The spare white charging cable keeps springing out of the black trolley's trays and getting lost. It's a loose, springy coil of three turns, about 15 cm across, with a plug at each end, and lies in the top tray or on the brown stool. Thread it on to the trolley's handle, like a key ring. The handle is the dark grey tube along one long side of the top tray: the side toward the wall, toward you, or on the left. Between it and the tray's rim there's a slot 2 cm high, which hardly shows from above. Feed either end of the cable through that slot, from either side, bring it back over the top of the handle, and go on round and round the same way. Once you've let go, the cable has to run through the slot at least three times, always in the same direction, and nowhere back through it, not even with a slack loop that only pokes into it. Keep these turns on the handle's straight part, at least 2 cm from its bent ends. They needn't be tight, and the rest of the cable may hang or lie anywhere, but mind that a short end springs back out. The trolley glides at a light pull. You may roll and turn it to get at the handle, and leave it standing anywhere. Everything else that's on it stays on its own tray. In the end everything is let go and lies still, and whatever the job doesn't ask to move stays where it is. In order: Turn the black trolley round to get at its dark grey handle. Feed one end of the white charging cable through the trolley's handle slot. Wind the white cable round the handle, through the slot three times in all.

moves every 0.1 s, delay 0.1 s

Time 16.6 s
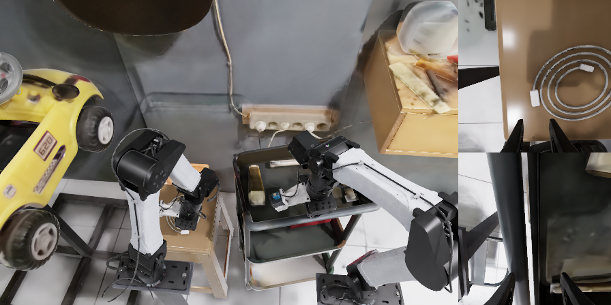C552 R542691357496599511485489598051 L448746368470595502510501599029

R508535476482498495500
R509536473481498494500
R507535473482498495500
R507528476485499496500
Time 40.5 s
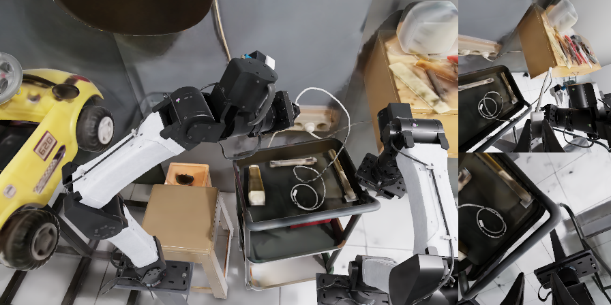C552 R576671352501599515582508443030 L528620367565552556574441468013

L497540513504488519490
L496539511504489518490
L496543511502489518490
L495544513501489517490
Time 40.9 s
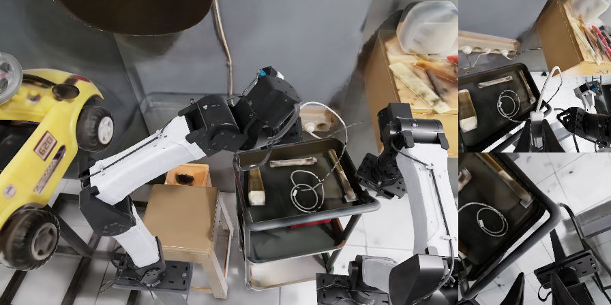C552 R576671352501599515582508443030 L529632369551561561585455473013

L495541513500490516490
R500500514499506501500 L495544513498491516490
R501501528498512502500 L495544513496492515490
R502500535498515503500 L494542512495493513490
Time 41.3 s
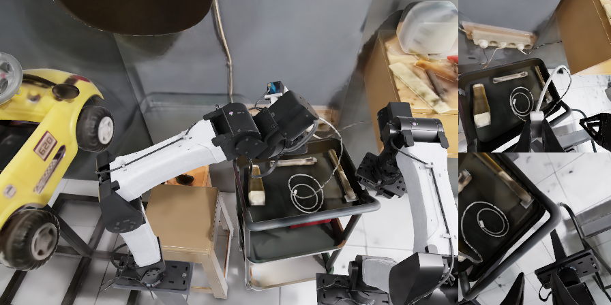C552 R577671354501599514579508440030 L530645372539569561592467479013

R501500540499518502500 L493544513494493513490
R500500541499519502500 L492545514492493513490
R500497537500518502500 L493543512492495512490
R501499538499520502500 L494546510491495512490
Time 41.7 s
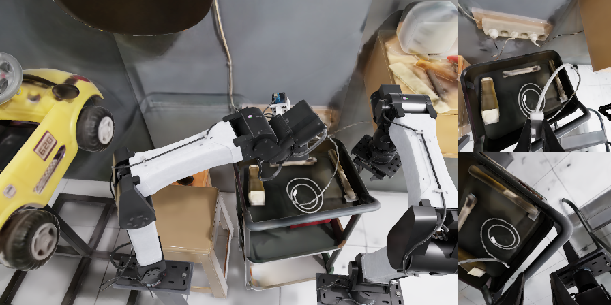C552 R577671368500600510568507427030 L529657375528576558596476486013

R499501538498520503500 L494548509490496513490
R498500535498519502500 L495544508490496512490
R500500500500500500500 L500500500500500500490
R500500500500500500500 L500500500500500500490
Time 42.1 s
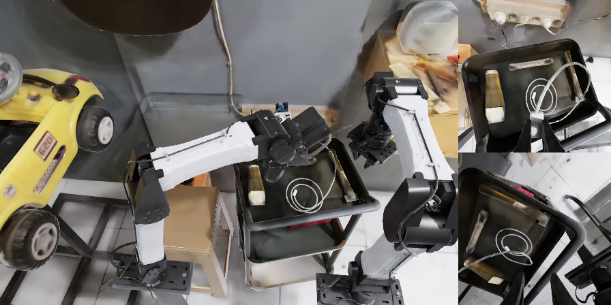C552 R575671374498600506559506419030 L530669378519583552598484491013

R505503498502497498500 L499493500
R504501499 L498496501
R504501498 L497497501
R504501498 L497497501
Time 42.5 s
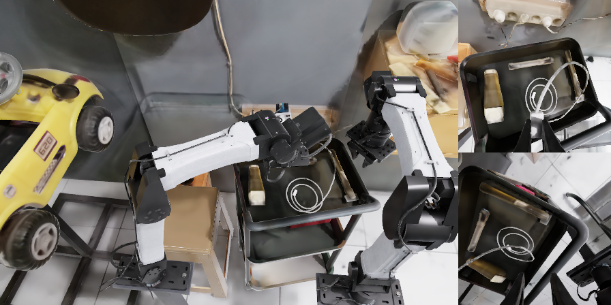C552 R575671374498600507560507420030 L530668378521583553598482490013

R490500498500502500500 L496512502498498504490
R475500498499505501500 L495527504495497508490
R477500498499505501500 L495527503494497508490
R471501501498509504500 L494540505492496512490
R470501505497513507500 L492545506491494514490
R475501505497512506500 L492536505492495511490
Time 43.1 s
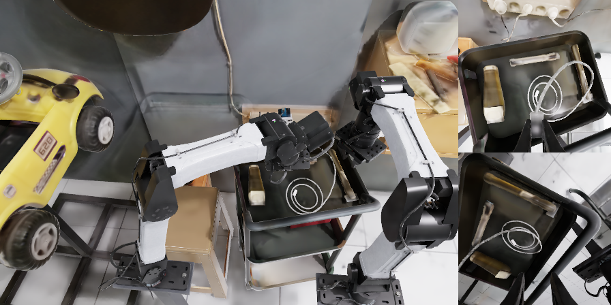C552 R567671375496600506556508417030 L530677379513587548599489493013

R477505514495514509500 L491537505492495512490
R481508521493516511500 L491535505492494511490
R485507519494513509500 L492527505493495510490
R486509522493514511500 L493519503495496508490
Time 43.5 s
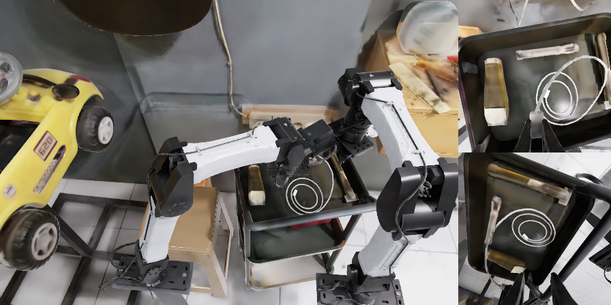C552 R561673381488599504545509411030 L529688380503591542600498498013

R486508524493515512500 L493507501497498505490
R489505519494512510500 L494499501499498503490
R491508518492513510500 L495498501
R491507516492512510500 L495498501
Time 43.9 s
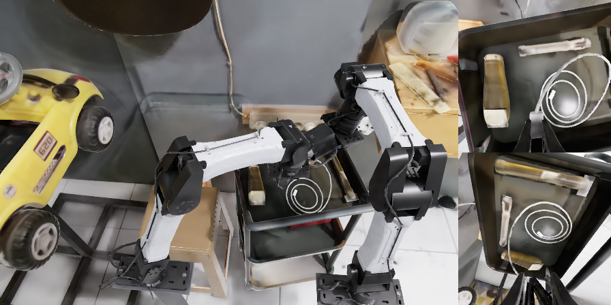C552 R558676388479598501535508407030 L529690380501592540600500499013

R491506519492512510500 L495500502
R493506511492509508500 L495504501
R493506506492508507500 L496504501
R494504504492507506500 L498503501
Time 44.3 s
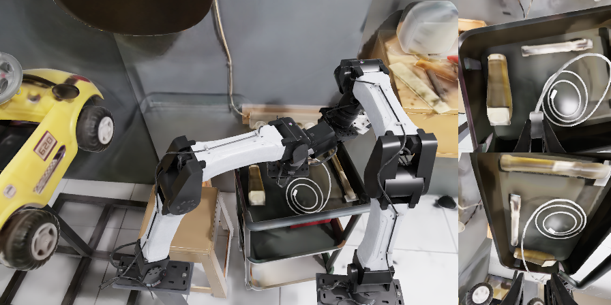C552 R556678394472596500526507404030 L528690380499592539600501500013

R495504505493507506500
R496505505493507505500
R496505503492507505500
R496504504493506505500
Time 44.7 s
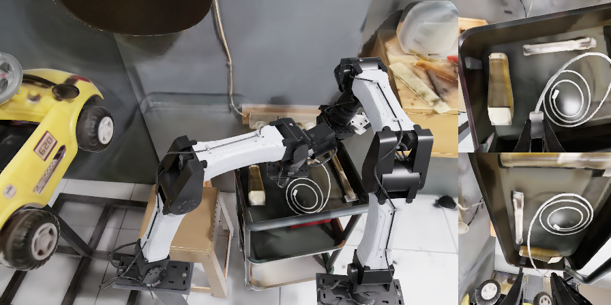C552 R555678397467595499521506402030 L528690380498592539600502500013

R496505504493506505500
R497505501493505504500
R498504498493504503500
R498503497494503502500
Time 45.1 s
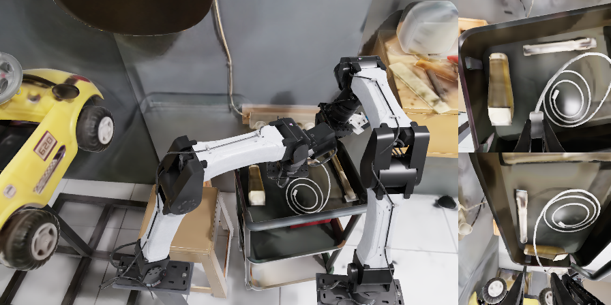C552 R554679399464593498517505402030 L528690380498592539600502500013

R499503496494502501500
R500503495495502501500
R500503495495502501500
R500503495495502501500
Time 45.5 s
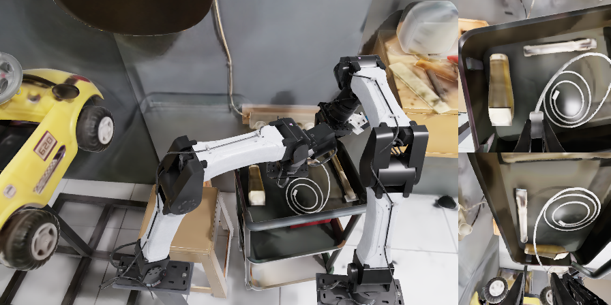C552 R554679399464593497516503401030 L527690380498592539600502500013

R500503497496501501500
R500502498
hold
R500498500
